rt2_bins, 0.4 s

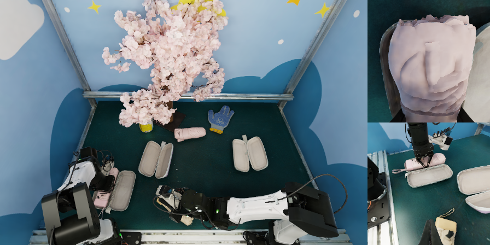R 120 125 123, 34 82 -46, 93 -38 0, 0. L 207 378 25, 9 -2 -100, -14 -99 1, 45. Camera -122 67 891, 63 -3 -78, -1 -100 3

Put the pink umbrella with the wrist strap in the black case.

0 128 128 128 128 128 128 255 128 128 128 128 129 128 90
